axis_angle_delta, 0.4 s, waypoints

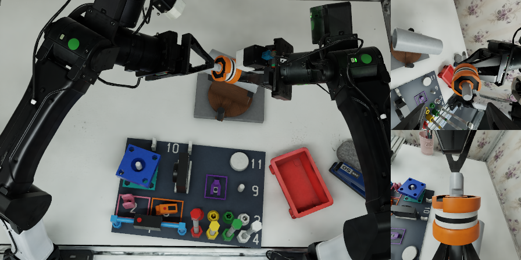R 345 -114 298, 19 83 -52, 96 -5 27, 14. L 336 -22 344, 13 -79 -60, -27 -61 74, 71. Camera -23 -23 990, 34 0 -94, 1 -100 1

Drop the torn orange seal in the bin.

right position: 0.0 0.0 0.0; rotation: -0.07 0.98 0.20 0.1; gripper: 0.0
left position: -0.1 -0.6 1.1; rotation: -0.75 -0.39 -0.53 3.7
